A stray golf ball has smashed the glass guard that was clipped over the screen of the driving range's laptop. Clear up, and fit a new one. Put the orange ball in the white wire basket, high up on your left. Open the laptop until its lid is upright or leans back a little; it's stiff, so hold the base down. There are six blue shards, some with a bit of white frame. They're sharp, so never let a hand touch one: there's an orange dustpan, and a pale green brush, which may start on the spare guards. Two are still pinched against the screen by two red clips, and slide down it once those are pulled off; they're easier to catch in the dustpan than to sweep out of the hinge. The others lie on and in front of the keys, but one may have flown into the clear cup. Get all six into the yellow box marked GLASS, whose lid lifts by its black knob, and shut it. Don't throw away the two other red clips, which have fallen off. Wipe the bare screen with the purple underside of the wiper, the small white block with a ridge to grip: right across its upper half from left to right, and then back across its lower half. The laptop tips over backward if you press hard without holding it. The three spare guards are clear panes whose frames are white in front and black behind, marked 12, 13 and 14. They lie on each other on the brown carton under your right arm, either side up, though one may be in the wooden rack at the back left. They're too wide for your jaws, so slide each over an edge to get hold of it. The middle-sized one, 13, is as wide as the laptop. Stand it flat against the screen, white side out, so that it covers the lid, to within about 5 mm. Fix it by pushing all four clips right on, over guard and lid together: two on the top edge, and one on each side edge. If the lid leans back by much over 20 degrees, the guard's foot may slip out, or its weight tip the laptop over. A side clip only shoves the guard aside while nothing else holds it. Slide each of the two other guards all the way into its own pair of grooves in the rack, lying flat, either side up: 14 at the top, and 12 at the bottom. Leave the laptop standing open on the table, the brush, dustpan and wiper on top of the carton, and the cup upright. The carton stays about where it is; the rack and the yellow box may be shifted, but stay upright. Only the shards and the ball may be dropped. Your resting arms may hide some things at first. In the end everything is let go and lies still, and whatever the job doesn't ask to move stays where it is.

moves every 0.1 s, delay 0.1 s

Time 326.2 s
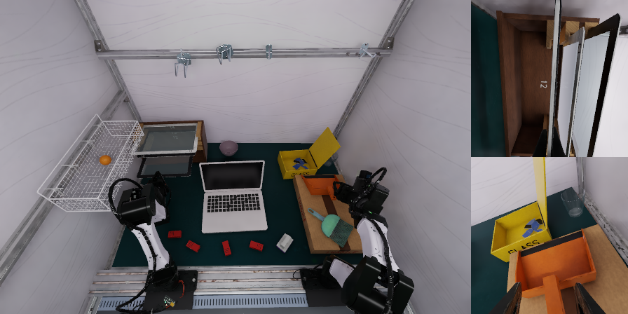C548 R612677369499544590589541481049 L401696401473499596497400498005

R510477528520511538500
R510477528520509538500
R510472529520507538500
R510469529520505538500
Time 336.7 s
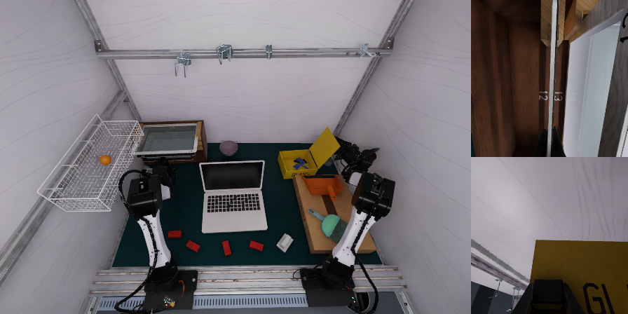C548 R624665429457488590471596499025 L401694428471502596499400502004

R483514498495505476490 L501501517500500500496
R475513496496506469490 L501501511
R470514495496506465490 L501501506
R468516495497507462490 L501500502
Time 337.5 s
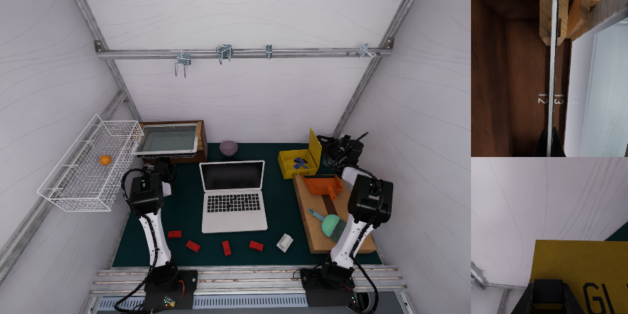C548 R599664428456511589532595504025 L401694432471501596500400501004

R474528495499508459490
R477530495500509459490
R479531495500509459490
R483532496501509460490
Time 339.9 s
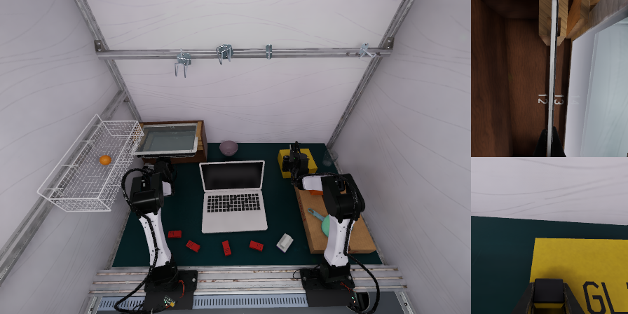C548 R568700426493540592600501507025 L401694432471502596500400502004

hold
hold
hold
hold
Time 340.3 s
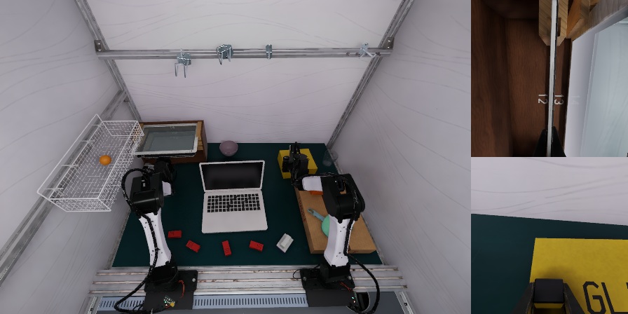C548 R568701425493540592600500507025 L401694432471502596500400502004

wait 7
R501499500499501501526 L500500500500500500516
R501499500499501500526 L500499500500500500516
R501499499499500500518 L500501500500500500521
R502499498498500501500 L500503499500500500509
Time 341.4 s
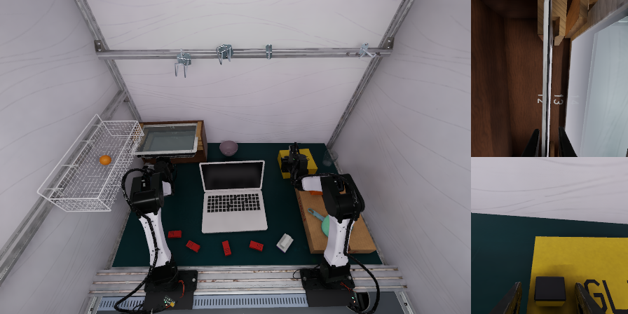C548 R568701425494540591600500506049 L401694432471501596500400501023

R503500492497500501500 L500506499499500500510
R503500486495501502500 L499507499499500500505
R503504470490501504500 L499505499
R503507457485501506500 L499503499
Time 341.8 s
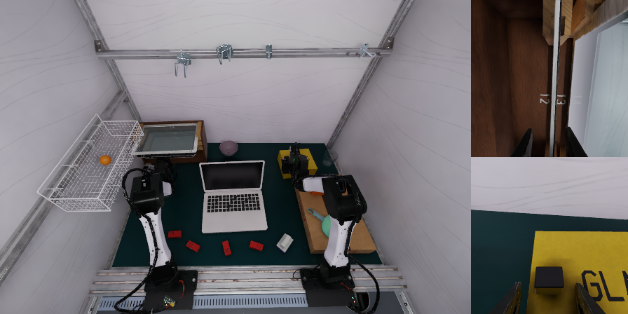C548 R569701421495544590600501506049 L401696432471503596499400502032

R498504441479503512500
R492501431475505517500
R487501425472508520500
R485505421469509522500
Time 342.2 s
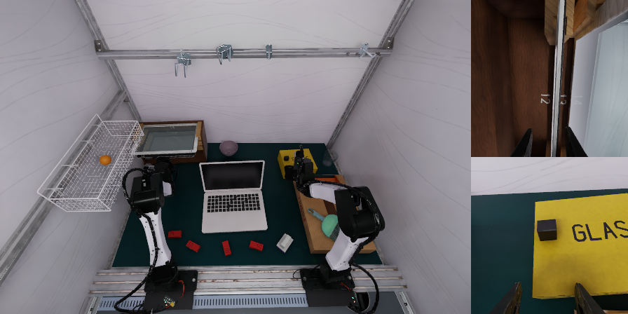C548 R568696402493558581599514499049 L401696432471502596499400502032

R486515418466512522500
R488522414463513521500
R489526412461515518500
R489525411460517517500
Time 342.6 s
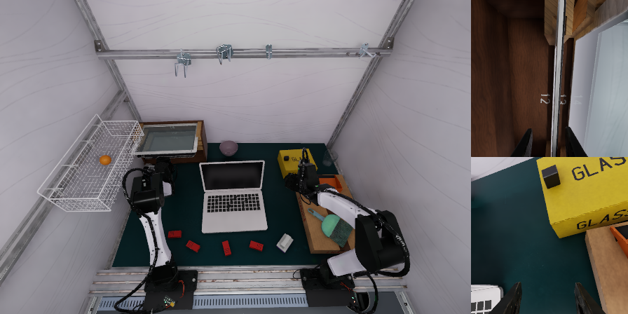C548 R563694379487575565593532482049 L401696432471502596499400502032

R490522412460519514500
R491519412460520512500
R493517412461521508500
R494514412461522505500
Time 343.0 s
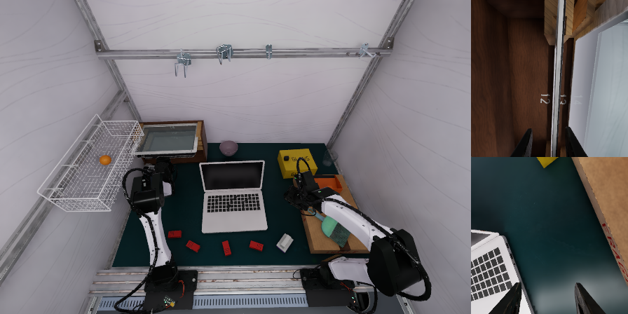C548 R558696356484590540584534457049 L401696432471502596500400502032

R492512414462521501500
R491511416463519497500
R490510426469514494500
R491508436474510491500
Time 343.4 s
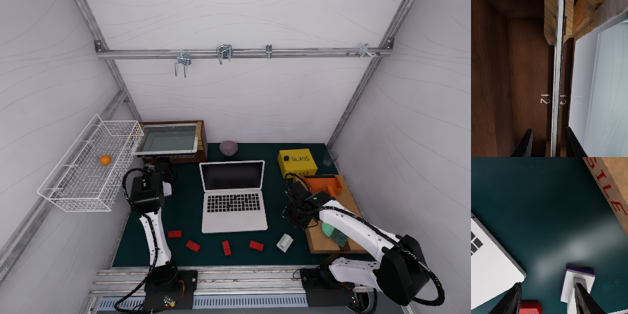C548 R553700333488599511576517438049 L401696432471502596500400502032

R495507454482507491500
R498507467486504492500
R502505481490504494500
R504503488492503495500
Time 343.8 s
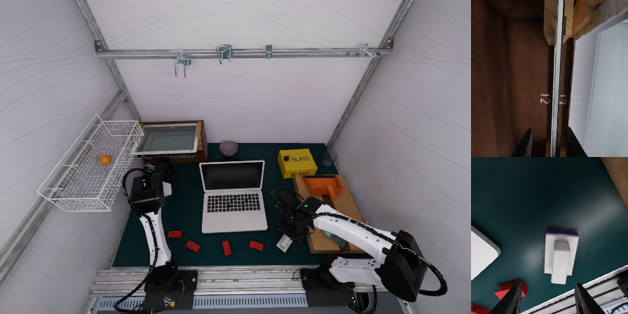C548 R550702323493600501575506434049 L401696432471502596500400502032

R505502492493502496500
R505502492494501496500
R504502493494500496500
R504502493494500496500
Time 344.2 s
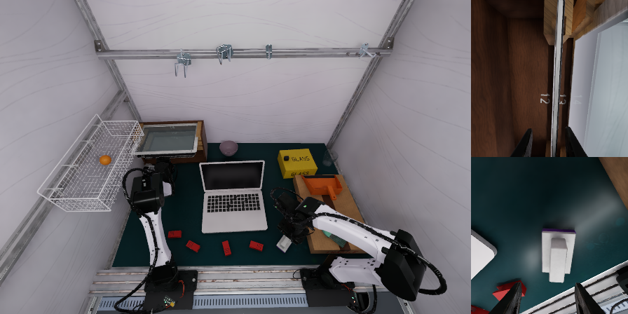C548 R550702323494600500574505433049 L401696432471502596500400502032

R503501494495500497500
R501499497
R499497499
hold
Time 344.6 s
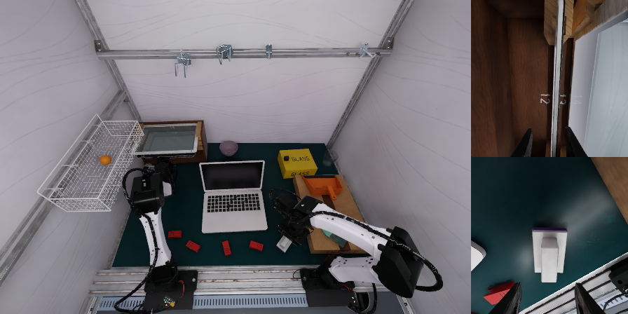C548 R551702321496600496574500433049 L401696432471502596500400502032

hold
hold
hold
R497509504502501502500 L500502495
R494516507504501503500 L500503491
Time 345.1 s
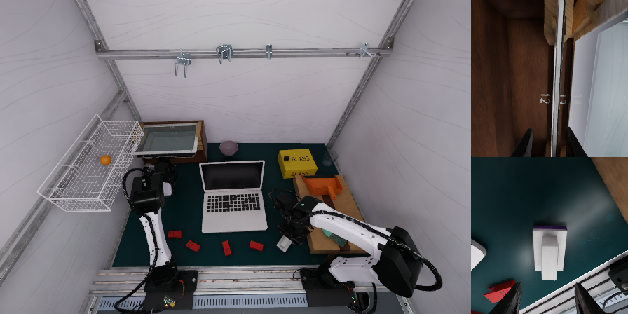C548 R551702322496600496574500433049 L401696432471502596500400502032

R495524505504501502500 L500501491
R498526501502501501500 L500493494
R500523500502501500500 L499491495
R500518502 L499491496
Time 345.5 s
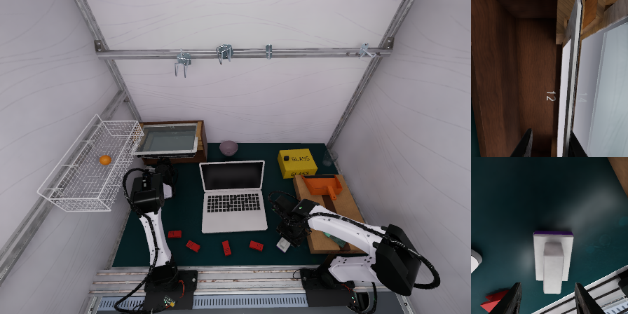C548 R550708321495600497573501432049 L402699430472503596499400503032

R500516501501501500500 L498491495
R501515500 L498491495500501500500
R502514499 L497491494
R502511499 L497491495
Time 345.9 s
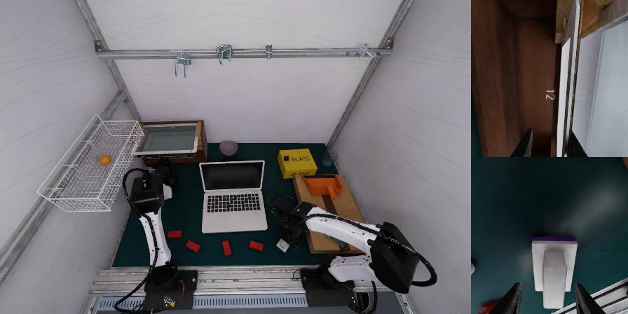C548 R550712321495600497573501432049 L402699428473503596499400503032

R502509498500500499500 L498490495
R502509497499500498500 L499489494
R503508497499500498460 L499488494501499500500
R503507498499501499460 L499487494
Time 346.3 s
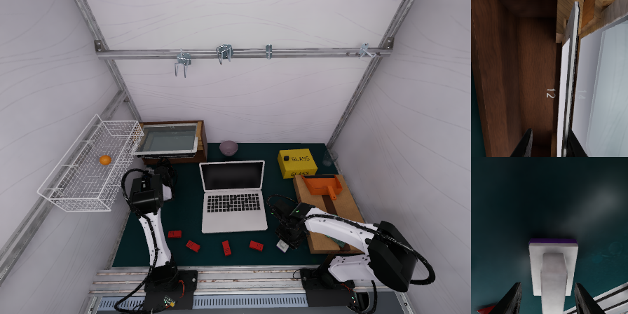C548 R550713321496600496573500432031 L402699427473503596499400503032

R503505499500501500469 L499487496
R503505499500501500480 L498487497
R503506499500501500480 L498487499
R502505499500501500480 L498487499
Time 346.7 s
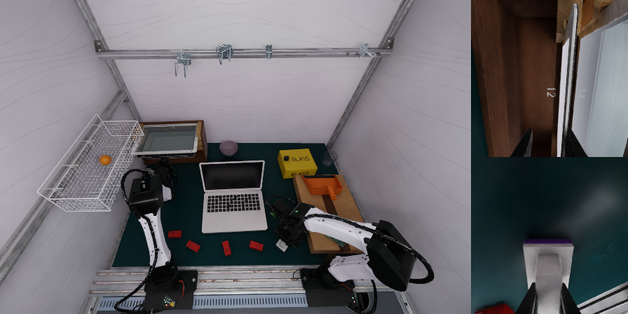C548 R550713321496600496573500432020 L403699426473504596499400503032

R503506499 L498487499
R503506499 L498487499
R502505499 L498488499
R503505498 L498490500
R503505498 L499494500
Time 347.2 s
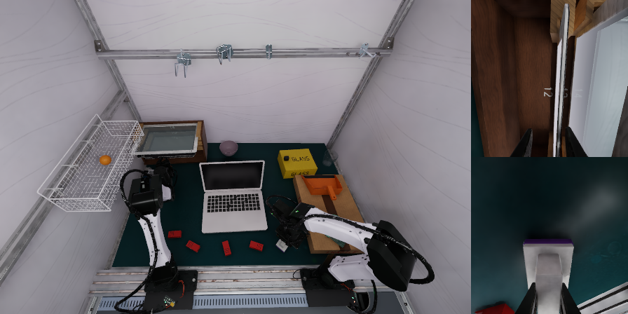C548 R550713321496600496573500432020 L403696426473502596500400502032

R503505498
R503505498
R503505498
R503505498
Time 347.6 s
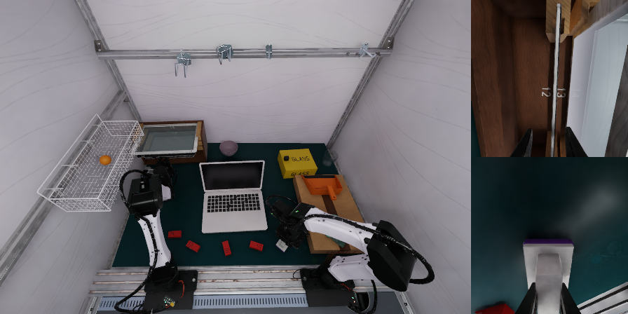C548 R550713321496600496573500432020 L403696426473503596499400503032

R503505498
R507495498500499497490 L500499496
R510484498500498496490 L500498491
R502473509506494497490 L501497487502500500500
R492463521513490499490 L501494486503500500500
R475463532521481501490 L502492481504500501500
R464468535526474501490 L503490476505501501500
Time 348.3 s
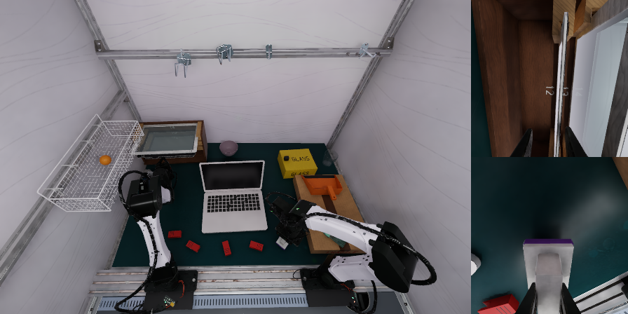C548 R547706324497600503577504437020 L403697421473505596499400505032

R458473536529471500490 L504502468499502501500
R453474540532471500490 L505514464494503501500
R448471544535473500490 L516523458485508503500
R443467547537474501490 L526527456479512505500
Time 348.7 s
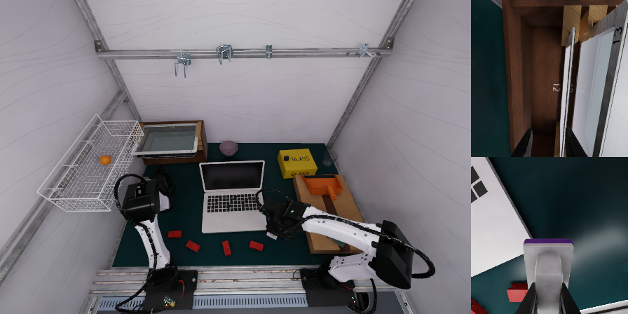C548 R535701330493597525592516465020 L403702408473512595498401512032

R438461549540476501490 L539524451474519508491
R435457551542478502490 L547523449471523510491
R432452552545482502490 L551525445469527510489
R430448553546486502490 L552529442468528509494
